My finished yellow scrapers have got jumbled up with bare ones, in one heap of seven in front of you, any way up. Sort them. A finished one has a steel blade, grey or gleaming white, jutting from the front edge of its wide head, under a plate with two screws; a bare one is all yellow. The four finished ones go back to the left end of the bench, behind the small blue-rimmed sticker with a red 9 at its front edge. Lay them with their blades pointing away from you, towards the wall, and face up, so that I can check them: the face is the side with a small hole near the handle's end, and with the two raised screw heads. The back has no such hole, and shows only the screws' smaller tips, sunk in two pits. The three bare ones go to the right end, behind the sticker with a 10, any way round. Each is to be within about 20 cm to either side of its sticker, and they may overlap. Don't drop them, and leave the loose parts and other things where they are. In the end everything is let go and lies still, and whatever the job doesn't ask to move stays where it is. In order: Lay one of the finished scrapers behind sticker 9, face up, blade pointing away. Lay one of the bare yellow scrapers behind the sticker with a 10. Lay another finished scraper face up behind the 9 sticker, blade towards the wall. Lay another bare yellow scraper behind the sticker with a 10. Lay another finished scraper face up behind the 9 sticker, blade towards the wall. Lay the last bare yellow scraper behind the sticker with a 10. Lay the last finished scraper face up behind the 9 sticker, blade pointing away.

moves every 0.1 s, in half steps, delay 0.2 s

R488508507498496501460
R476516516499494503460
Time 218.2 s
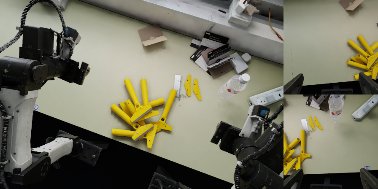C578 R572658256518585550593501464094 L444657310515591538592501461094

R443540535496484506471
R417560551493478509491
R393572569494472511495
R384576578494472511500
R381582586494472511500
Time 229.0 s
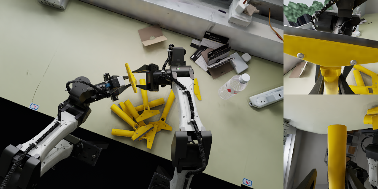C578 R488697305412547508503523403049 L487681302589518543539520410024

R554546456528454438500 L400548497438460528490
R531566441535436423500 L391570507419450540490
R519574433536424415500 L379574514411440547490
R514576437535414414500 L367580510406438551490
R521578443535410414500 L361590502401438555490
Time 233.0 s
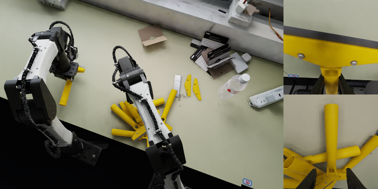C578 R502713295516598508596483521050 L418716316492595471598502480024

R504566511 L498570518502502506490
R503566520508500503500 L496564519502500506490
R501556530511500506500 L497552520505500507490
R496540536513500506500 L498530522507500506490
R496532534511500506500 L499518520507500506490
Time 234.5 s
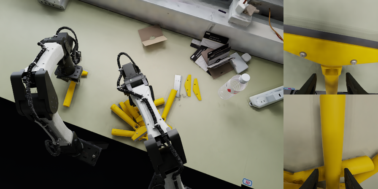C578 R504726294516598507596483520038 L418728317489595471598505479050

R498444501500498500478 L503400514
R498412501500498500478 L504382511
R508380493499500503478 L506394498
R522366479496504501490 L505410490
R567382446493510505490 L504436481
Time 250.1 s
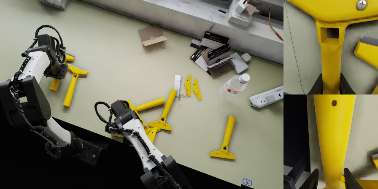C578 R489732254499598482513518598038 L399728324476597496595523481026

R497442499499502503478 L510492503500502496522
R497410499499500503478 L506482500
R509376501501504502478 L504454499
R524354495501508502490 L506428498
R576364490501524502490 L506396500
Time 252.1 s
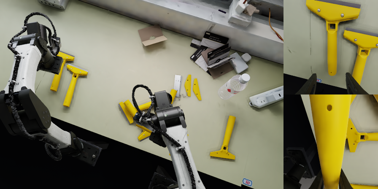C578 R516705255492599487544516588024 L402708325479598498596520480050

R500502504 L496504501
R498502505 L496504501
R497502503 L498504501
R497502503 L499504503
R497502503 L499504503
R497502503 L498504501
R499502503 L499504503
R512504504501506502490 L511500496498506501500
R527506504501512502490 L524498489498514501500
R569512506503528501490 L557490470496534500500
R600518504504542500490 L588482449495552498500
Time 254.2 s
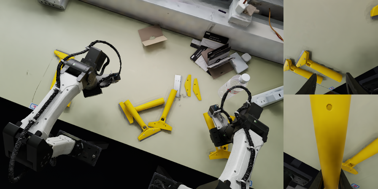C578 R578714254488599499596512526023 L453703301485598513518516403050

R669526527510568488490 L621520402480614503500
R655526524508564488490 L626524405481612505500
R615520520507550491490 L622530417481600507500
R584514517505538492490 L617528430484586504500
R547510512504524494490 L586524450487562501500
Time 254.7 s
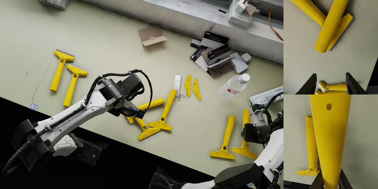C578 R611719256495600506599506485023 L479706282492599515446508416050

R528506511502514495490 L563520463491542499500
R518506508503510497490 L535512480493524498500
R518506508503508497490 L521510488493514498500
R518506508503506497490 L512508491493508498500
R518506508503506497490 L510508492494506500500
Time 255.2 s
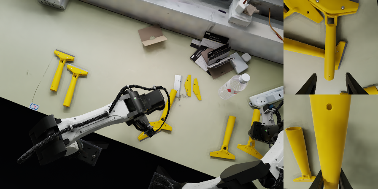C578 R617720256498600508597504474023 L492709274494599513422504438050

R515506507 L510508492494506500500
R513506506 L510508492494506500500
R510502505 L507508491494504500500
R506500504 L505504492
R503500503 L504500494
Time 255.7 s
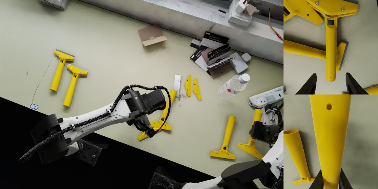C578 R619721257499600508596504472023 L493709274495599512420503440050

hold
hold
hold
hold
R498518501 L501512497497498503500
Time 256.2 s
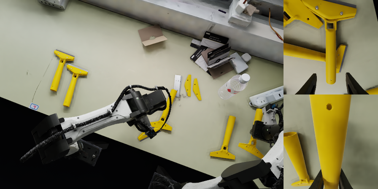C578 R620721257500600509596503471023 L494709273495599511420503440050

R497536499 L503524497496498506500
R497560499 L505550492492496512500
R492582495 L508570488489494515500
R492574497 L505572490491494510500
R495558498 L500566494495492504500
R497532499 L494546496500492500500
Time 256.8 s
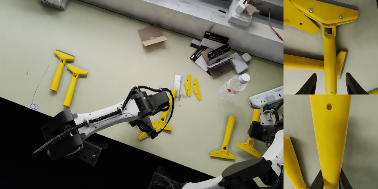C578 R620728257500600509596503471023 L495717272488599506420494441050

R497518499 L488540496501494502500
R494514496 L488530496499494503500
R491514493 L485522495500494504500
R488514492 L483518494498494505500
R488514492496500506490 L480516493498496505500
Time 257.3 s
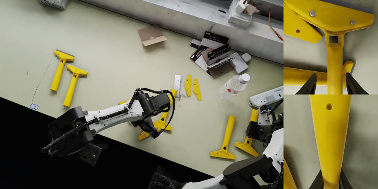C578 R621732258501599510596501472023 L497724272490599506420495440050

R489512494495500504528 L480516493498496507500
R492510495497500503528 L477516491498496507500
R494496496499500503523 L483512494498496505483
R495484498 L488508496500496504483
R497454499 L496488500501498502460
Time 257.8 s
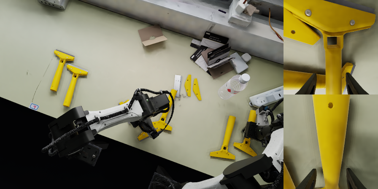C578 R620733257500600509596503471050 L495725271488599505421494439046

R497428497 L498470501500498500467
R499398498 L496430501500498500477
R499376498 L496388501500498500477
R496384495 L460376519500476496477
R489400489 L418380531500456494490
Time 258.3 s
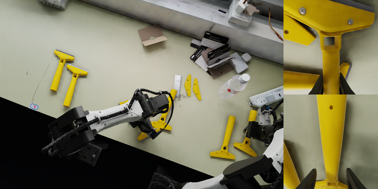C578 R621728258499600509596503471050 L495724271486599504422492438024

R484426487 L366416541496434495490
R485438489 L343452543494422496490
R492444495 L367480523491436499490
R495444498504500494500 L410486511495452498490
R497444499504500494500 L460482501499476496490
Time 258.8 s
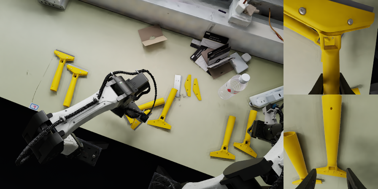C578 R620721257497600507596505471050 L478710282490600501448495415024

R500444500503500492500 L484482491498490494490
R500448500503500492500 L495480491500496496490
R500464500502500495500 L493482492
R497486499 L493482492
R497504499 L493480492
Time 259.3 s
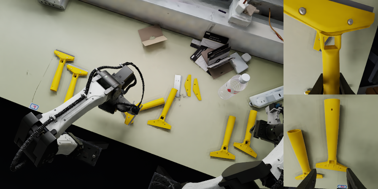C578 R620715257499600509596503471050 L471710284490599497460494408024

R497510499 L493484492
R500510500 L493490494
R500510500 L494496496
R500510500
R501510502
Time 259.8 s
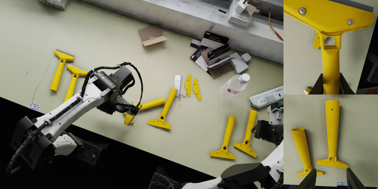C578 R620713257500600509596503471050 L470707283492600498461495408024

R501510502
R500510500
R500510500
R500510500
R486510497 L488502507499494498490
R474510493 L475502512499486498490
R433512483 L439506525499466496490
R405496481504502494500 L413506535500450494490
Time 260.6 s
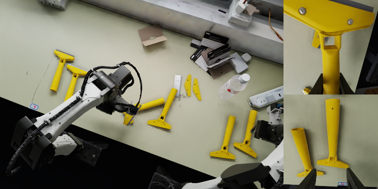C578 R619714256498600508595504470050 L469708283492600497463494407024

R371478494508502486500 L382508549499432492490
R363470512512504480500 L368510559501424491490
R354482528513506482500 L362514566502420489490
R353496535510510486500 L361516568504422488490
R354504543508514488500 L363518574506422487490
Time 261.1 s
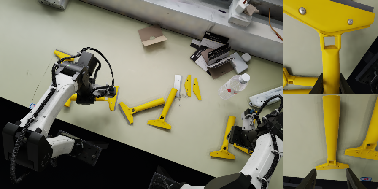C578 R592717251495600504596506471050 L445708292497600491509492401024

R354504549510518488500 L364522580504424488490
R354502556511520489500 L360518594509422490490
R354502560513522489500 L356514600512418491490
R360504575514524491500 L352514600512416493490
R362506583514526492500 L348514597512412491490
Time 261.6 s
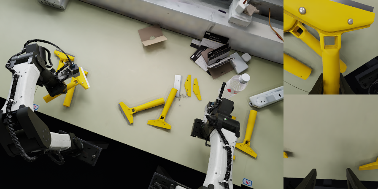C578 R558719258499600503596502473050 L413711303509599491563488423024

R385506596513526495500 L361516590510418492490
R403508610511524496500 L373516583510424492490
R437504599512522498500 L410516567509444495490
R461500577512518498500 L436514552507458495490
R483496545509512496500 L467512536506476498490
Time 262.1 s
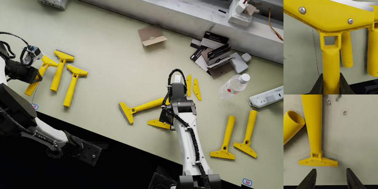C578 R531721272502600505594500467050 L383713317515599502593486467024

R494494530507508497500 L482510531506486498490
R497496520506504498500 L488510526504494500490
R500498517506502498500 L488510526
R500498517 L488510524
R500498517 L488510524
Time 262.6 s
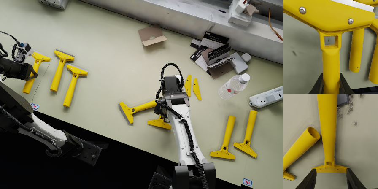C578 R528721278503600507592500461050 L378713320517598505597485480024

R499498515 L489510521
R499498513 L491508516
R499500509 L494504511
R500500506 L497500508
L500500504
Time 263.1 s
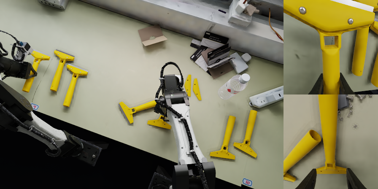C578 R528721279504600508592500461050 L377715322516598506597485481024

hold
hold
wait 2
R500518500 L501512497501500502490
R498536501 L501522497501500504490
R498558501 L500548496504500509490
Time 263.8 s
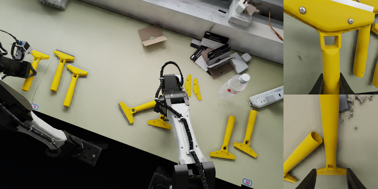C578 R528721280504600509592500461050 L376714323515599508597486481024

R500578494496498500500 L503570490504500516490
R500570489494498500500 L502568493505502518490
R499554492 L493548503509502522490
R498530494 L483522511511502524490
R499518492 L481510507509500522490
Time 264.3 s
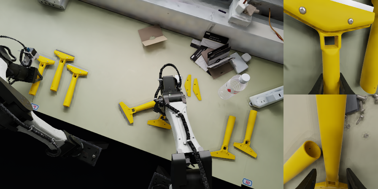C578 R528730281504600508592500461050 L378726321514599508597487481024

R499516485 L485498501506500517490
R499516481 L489498498504500516490
R500516478494498500500 L492498495501500513490
R500514483 L492498495499502513490
R498508490497500499483 L493500492498502511490
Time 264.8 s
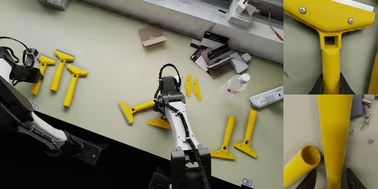C578 R528732282504599510592500461050 L377729322510599513598493480024

R499504496498500501483 L493500492498502511490
R499488498500500500460 L495500491497500510527
R500474500500500500467 L495500491498500507527
R505438496500500500478 L495490491498500505523
R509404495498500501478 L497480493
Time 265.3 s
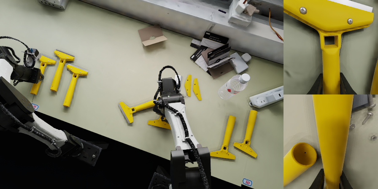C578 R528733280504600508592500461023 L377729322506599513598497480038

R552386480499498503478 L498454490
R593382462 L499426492
R625402439500496504490 L499396492
R630426431496494506490 L498376494
R592454437494488507490 L501394491
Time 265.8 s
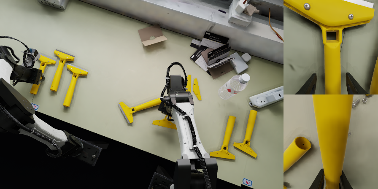C578 R536723279504600508592499460023 L376725321503599512598499480050

R557470446494484507490 L508420482497502493500
R521474460496486506490 L512456476495502491500
R499472475500488506490 L511472479495500491500
R493470481502492506490 L508476486497500493500
R492470484502494506490 L505476492
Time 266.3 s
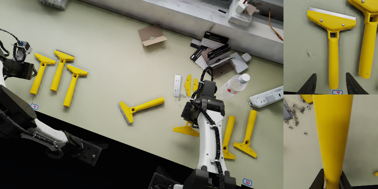C578 R554718272504600504592498461023 L375712322502599513598501480050

R492472484502496506490 L503474492
R492472484502498506490 L502474495
R493476488 L501478497
R495484491 L504482500
R499496496 L506490500
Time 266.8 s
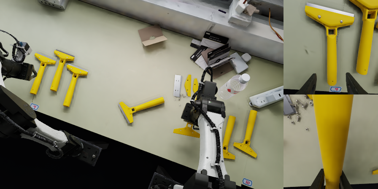C578 R553716271503600505593499464023 L375711321503599511598499480050

L507496502
L503498503
R501500504 L501500504
R501500504 L501500504
R501500504
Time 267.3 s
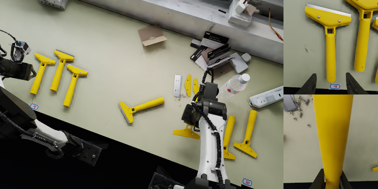C578 R553715269501600505593501464023 L376709320504599512598498480050

R501500504
R501500504
R501500504
R501500504
R501500504
R515500499
R528502494
R562504478501498502490
R589506464500496504490
R619508448500492506490
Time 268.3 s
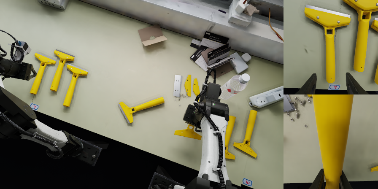C578 R556715269501600505593501462023 L376709320505599512598498480050

R635510440498488507490
R640514436499482509490
R640516440500478511490
R639518443501476513490
R637518443501476513490
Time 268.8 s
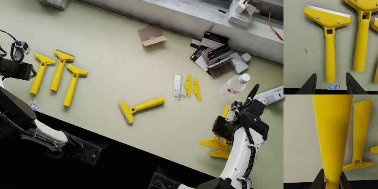C578 R583715257499600506591504458023 L376709320505599512598498480050

R636518442503478514490
R633520440505478513490
R627522441506480515490
R622522443508480514490
R591546457506482515490
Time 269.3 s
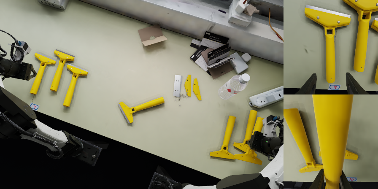C578 R617716244496600509592507462023 L376709320505599512598498480050

R559572469506482515490
R516588485502484516490
R496588501501488515490
R494570513503492507490
R494562513504494505490
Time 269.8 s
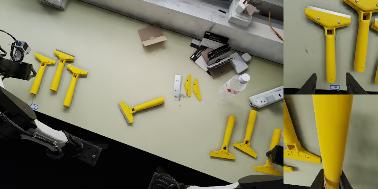C578 R635725234491599511593512466023 L376709320505599513598498480050

R496552512504496505490
R496546512504496505490
R494542511502496506490
R491540510503496507490
R490540508501496508490
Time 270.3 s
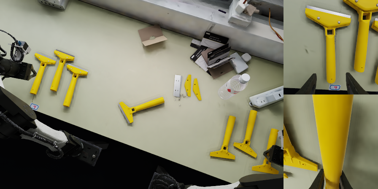C578 R635729235491599512594512468023 L376709320505599513598498480050

R490540508501498508490
R490534508500498506528
R492520507501498504528
R498490507502498499524
R504472505
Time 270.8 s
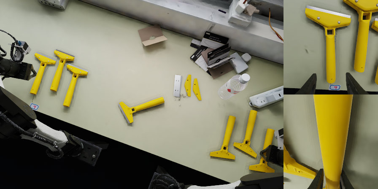C578 R634734235488599512594515469037 L376709320505599513598498480050

R504436505
R506398504
R469386514498506501500
R421394522496514506500
R357424535492524512500
